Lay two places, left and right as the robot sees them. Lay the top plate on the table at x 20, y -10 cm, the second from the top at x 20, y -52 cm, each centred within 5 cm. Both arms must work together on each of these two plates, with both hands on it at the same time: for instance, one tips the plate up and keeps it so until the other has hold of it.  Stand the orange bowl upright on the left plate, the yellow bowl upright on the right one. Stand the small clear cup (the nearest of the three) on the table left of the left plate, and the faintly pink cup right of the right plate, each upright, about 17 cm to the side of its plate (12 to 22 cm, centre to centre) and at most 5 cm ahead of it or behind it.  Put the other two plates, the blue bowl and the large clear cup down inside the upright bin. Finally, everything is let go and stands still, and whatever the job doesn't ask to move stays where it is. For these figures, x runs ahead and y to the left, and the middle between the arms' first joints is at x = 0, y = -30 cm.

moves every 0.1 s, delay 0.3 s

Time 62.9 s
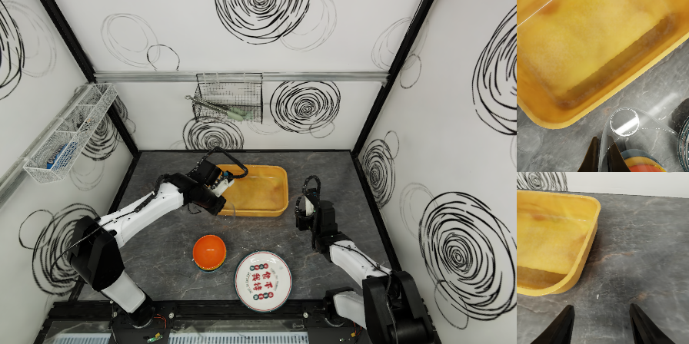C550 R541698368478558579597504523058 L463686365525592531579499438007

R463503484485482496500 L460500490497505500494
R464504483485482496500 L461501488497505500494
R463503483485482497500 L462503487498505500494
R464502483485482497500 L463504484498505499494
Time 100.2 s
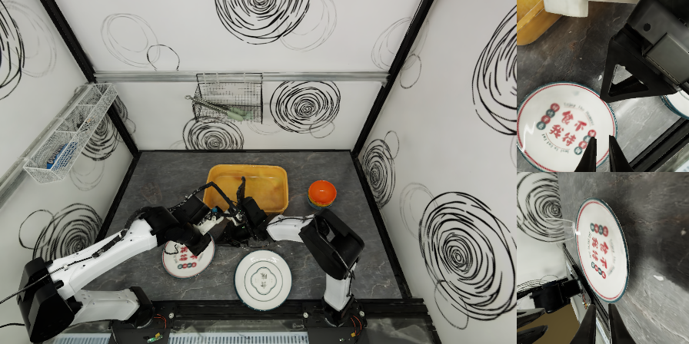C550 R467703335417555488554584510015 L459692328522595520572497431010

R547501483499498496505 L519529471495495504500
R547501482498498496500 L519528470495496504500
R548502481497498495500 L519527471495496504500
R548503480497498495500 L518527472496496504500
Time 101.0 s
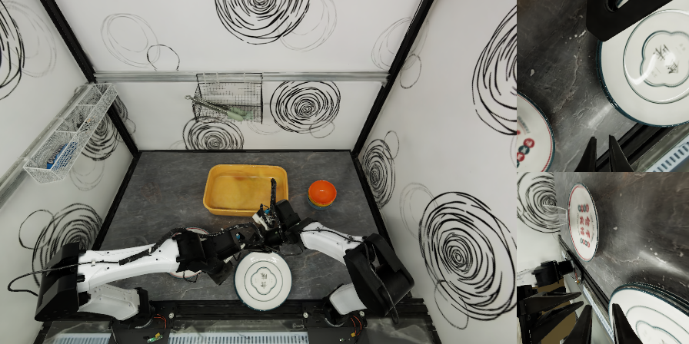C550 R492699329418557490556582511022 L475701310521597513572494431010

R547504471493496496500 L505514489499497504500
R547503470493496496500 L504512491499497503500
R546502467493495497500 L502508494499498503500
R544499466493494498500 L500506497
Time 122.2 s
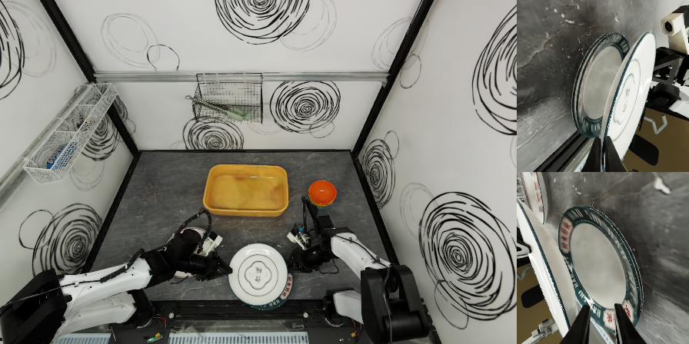C550 R524708315427568487566574513026 L479702310583556499556417501003

R492493502500499505474
R493493501501499505474
R497496502501500503491
R501499503
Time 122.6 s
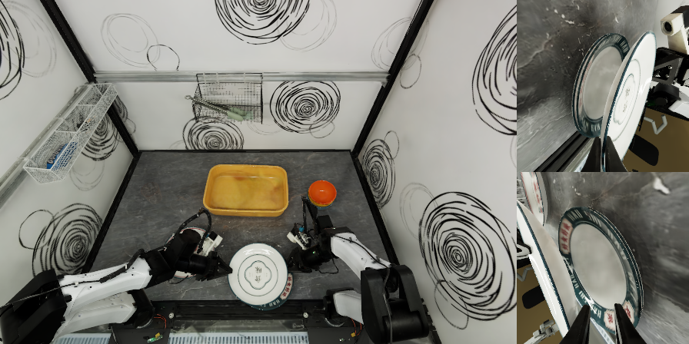C550 R523707315426566487565575513010 L479702310583556499556417501003

R502501503
R503502502
R503502502
R503502502
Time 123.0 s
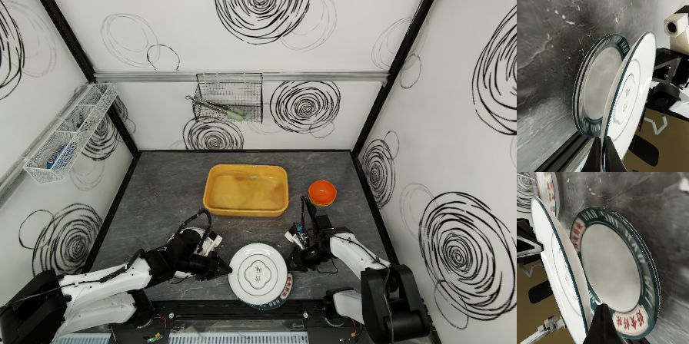C550 R521706314423563486561578513000 L479702310583556499556417501003

R502502501
R502502501
R502502501
R502502501
R502501501
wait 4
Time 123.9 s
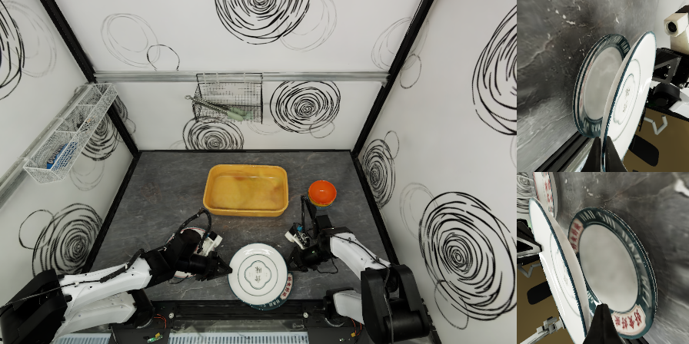C550 R522706315424564487563577513000 L479702310583556499556417501003

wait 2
R505496501
R510492502
R514489501
R515489497
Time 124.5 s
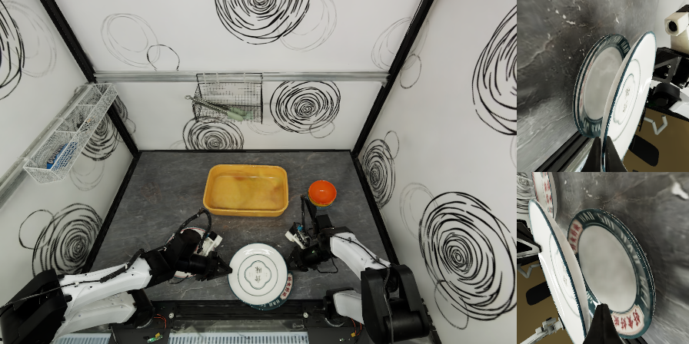C550 R522706315424564487563577514000 L479702310583556499556417501003

R514490493496497499500
R514490491495497500500
R508490489494497502500
R503490487493498505500
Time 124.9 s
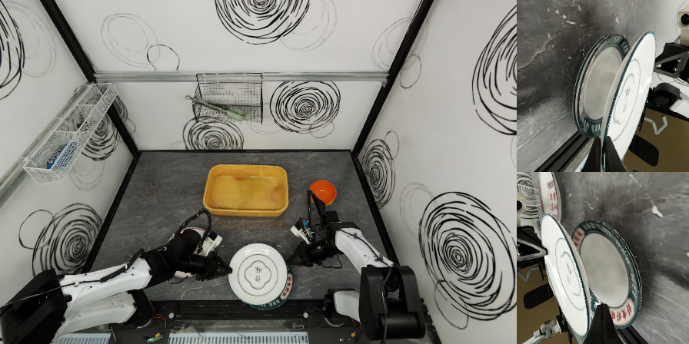C550 R527702319424565491563576515000 L479702310583556499556417501003

R497490485492498507526
R494489486492499509526
R494490490493500509518
R494491493494501507500
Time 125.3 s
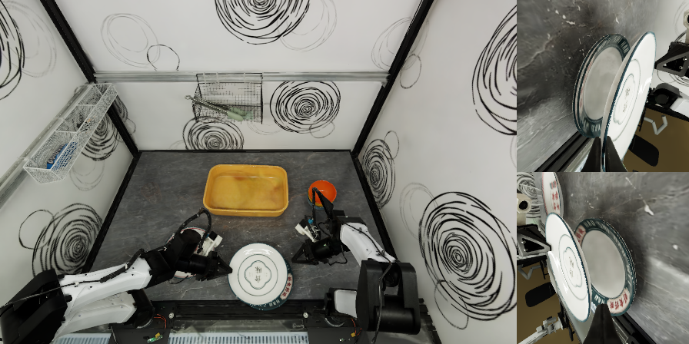C550 R530700318424564489562577515009 L479702310583556499556417501003

R495492494495501506500
R495493495496501505500
R495494495496501505500
R495494495496501505500
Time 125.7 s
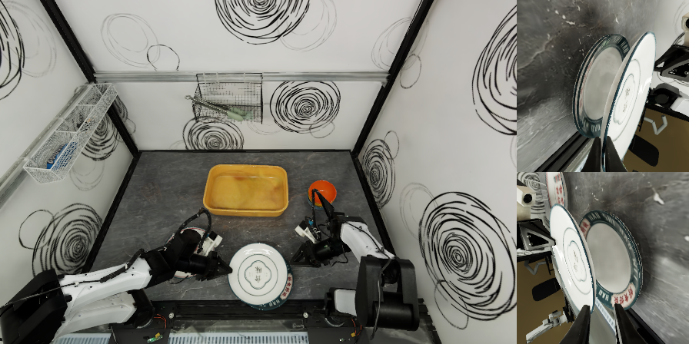C550 R530699317422561486560579513026 L479702310583556499556417501003

R496495496496501504500
R497497497497501503500
R498499498
hold
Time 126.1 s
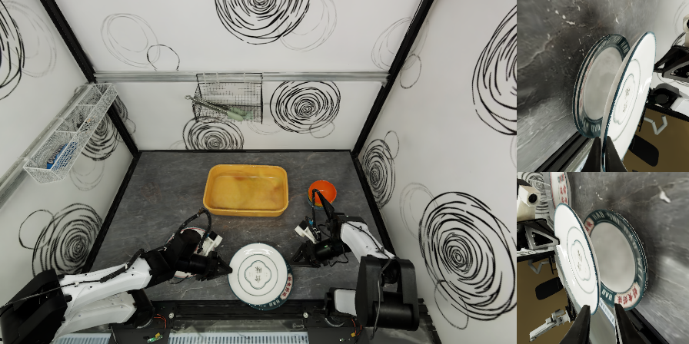C550 R529697316420558486557581512026 L479702310583556499556417501003

hold
hold
R501501498
R501501499
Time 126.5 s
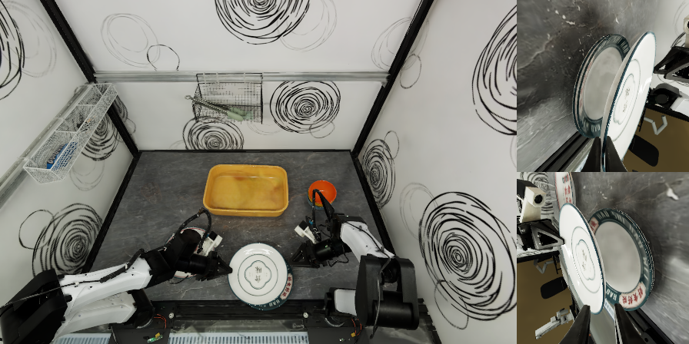C550 R528697316419557486556582510026 L479702310583556499556417501003

R500502498
R500502499
hold
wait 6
R494505499
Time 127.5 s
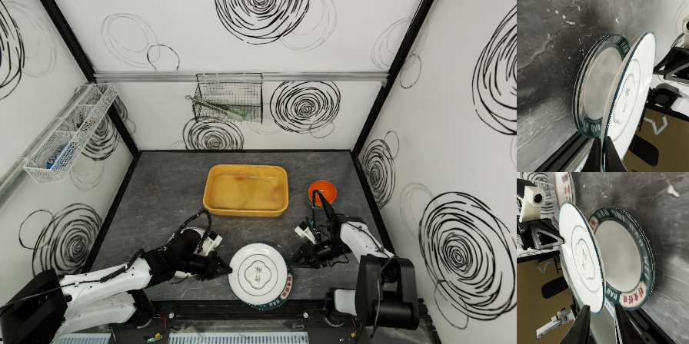C550 R528697315419556485556583510026 L479702310583556499556417501003

R488509498
R489508498
R488506502
R488504505
R487504504
R489503505
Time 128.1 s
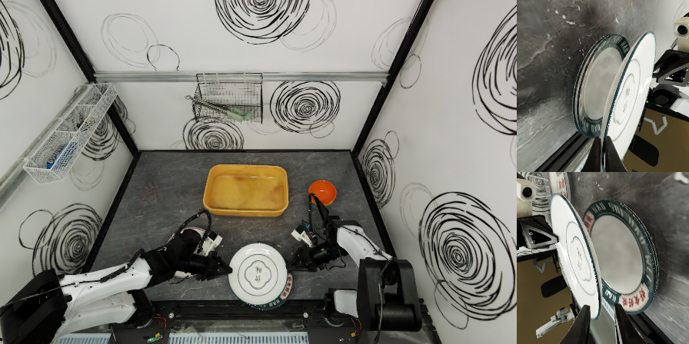C550 R526700313420557484557582509026 L479702310583556499556417501003

R490502505
R490502504
R490501504
R490501504502501502500
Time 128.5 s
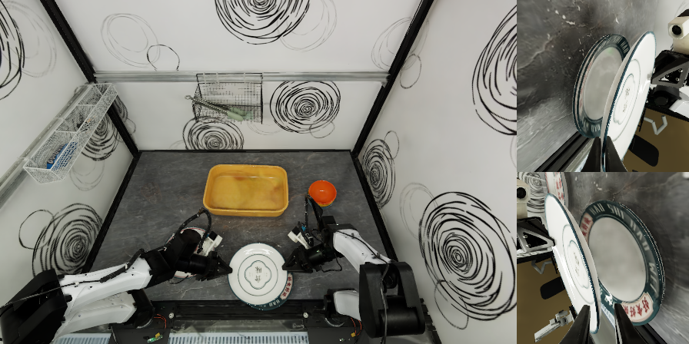C550 R523702313420558484557582508026 L479702310583556499556417501003

R492500505503500502500
R494498505503500502500
R496497505503500502500
R497496504503500502500
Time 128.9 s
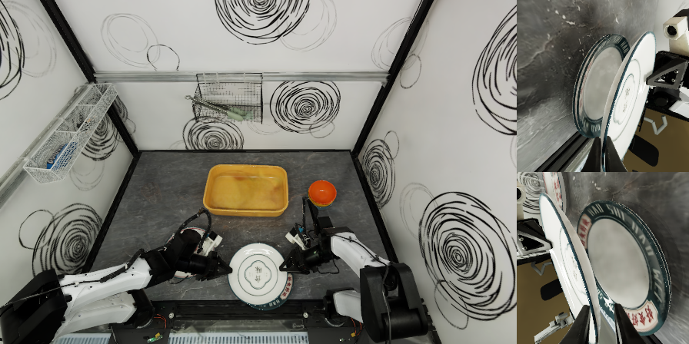C550 R521704313420558484558581507026 L479702310583556499556417501003

R497496503503500502474
R497496502502500502474
R497497502502499501491
hold
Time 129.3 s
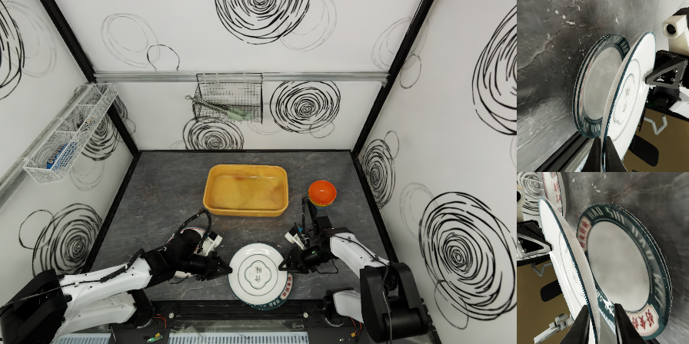C550 R520704314419557485557582507010 L479702310583556499556417501003

hold
hold
hold
hold
hold
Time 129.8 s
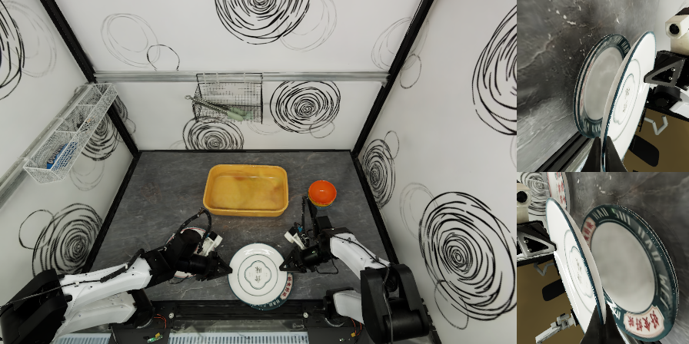C550 R520703313419557485556582507003 L479702310583556499556417502003

hold
L501499500500500499537
L501499500500500499537
L500500500500500500524
R501498503 L497504499
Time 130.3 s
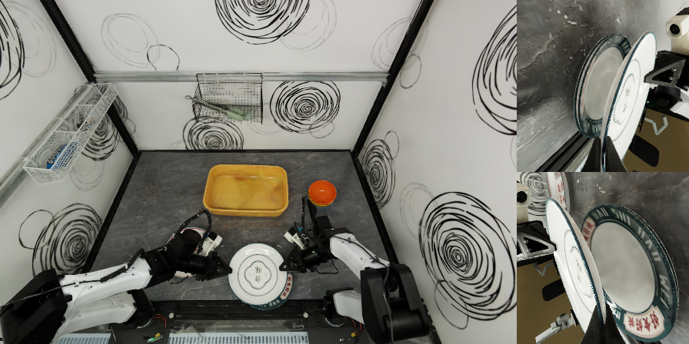C550 R519704313419557485556582508003 L479702310583556499556417502009

R501497503 L497505498498499503500
R501497502 L497505498498500503500
R500498501 L489503498
L481501499
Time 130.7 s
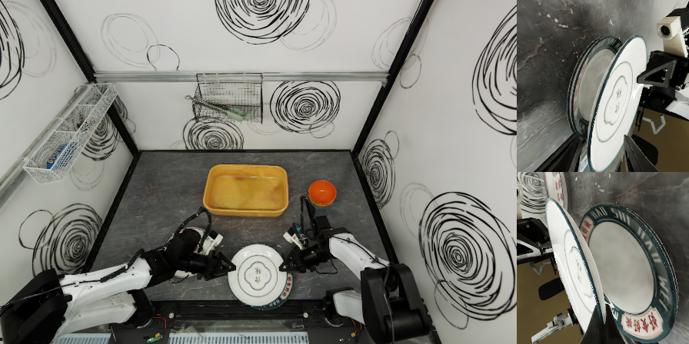C550 R519704313420558484557581510003 L480701311584554500554416500038

L476498499
L474500497
L473504493499503502500
L472505491498503503500
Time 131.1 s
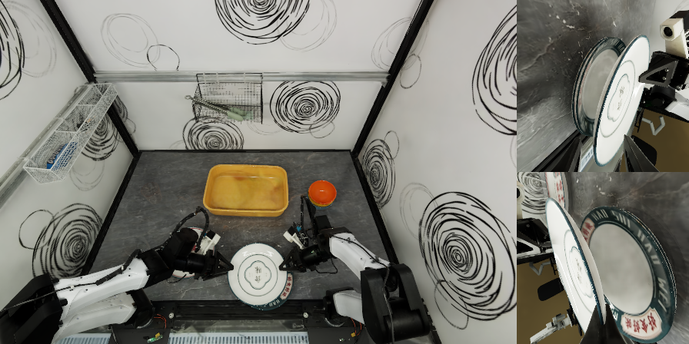C550 R519704314420558485557581510003 L476699312584554502554416502038

R499490500 L476510489498504504491
R499482500 L481515487497504504491
R498475501 L489519486497505505495
R498472500 L495521487497504505500
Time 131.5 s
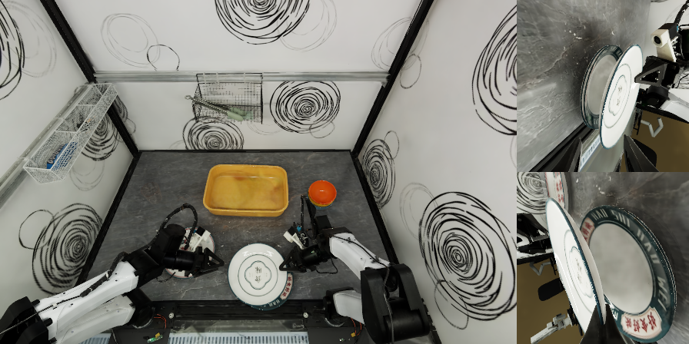C550 R520704314420558485557581510003 L469697313585553504553415501035

R496469500 L498524488497503506500
R494465501 L499524490497502506500
R492461503497501501498 L501524493498501507500
R490459502497501501498 L501523496499499507500
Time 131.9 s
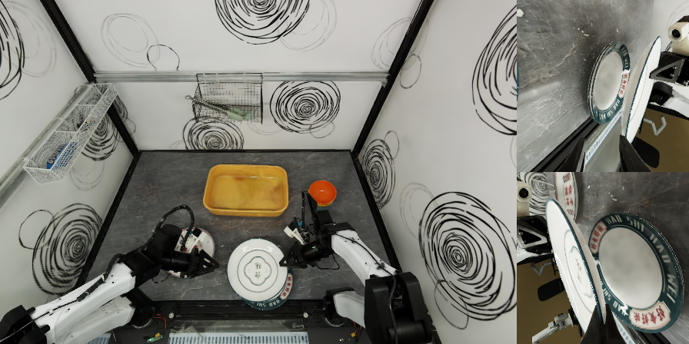C550 R519695316420558487557581512003 L467699311583555501555417500030

R490459502496501501498 L504523497499498507500
R490459502495501500498 L506523499500498507500
R490461502495501500498 L508522500500497507500
R491467502495501500498 L508520502500497507500
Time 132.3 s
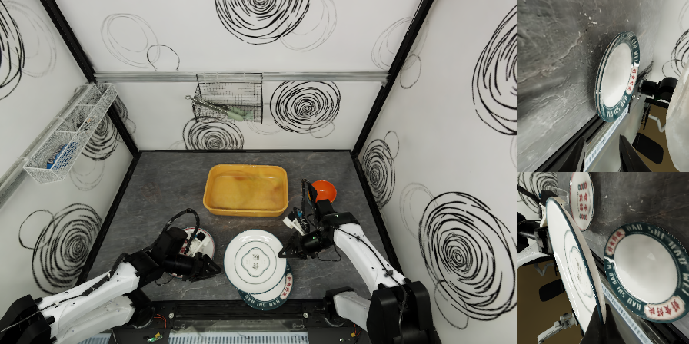C550 R517683319420558487557581513003 L469703309581559498559419500030

R493475501495501500498 L506516503500496506500
R495485499495501500498 L503511504501496504500
R495488499496501500498 L503509504501497504500
R495488499 L503508504501497503500
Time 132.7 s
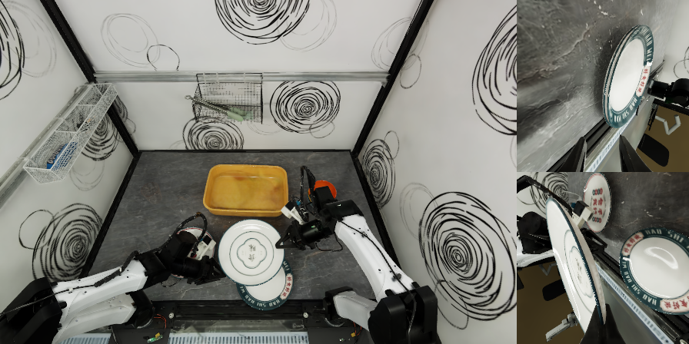C550 R514671321419558487557582512003 L472708308577564497564423500030

R495486501 L503509503500498504500
R495487502 L503506504501498503500
R495489502 L503505504501498503500
R495490501 L504503504502498502500
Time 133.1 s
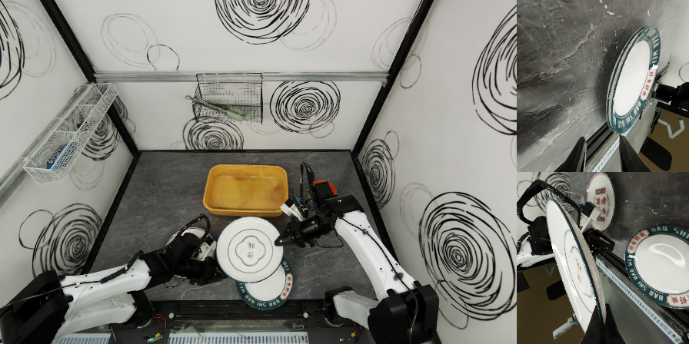C550 R514667321419558486557582509003 L473710308576565497565424501030

R496490501 L504503504501498502500
R496490501 L503504504501498502500
R496493501 L502503504
R497496500 L501503503
